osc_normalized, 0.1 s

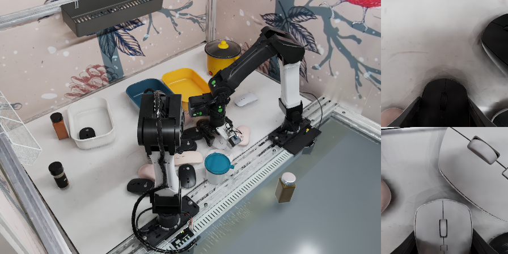R 149 -40 15, 0 -1 -100, 8 100 -1, 60. L 245 169 20, 48 11 -87, 1 -99 -12, 59. Camera -421 578 859, 55 -48 -68, -66 -75 -1

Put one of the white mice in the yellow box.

[0.034, -0.033, 0.161, -0.011, 0.012, -0.087, 0.03, 0.109, 0.044, 0.122, 0.021, 0.000, -0.023, 0.07]
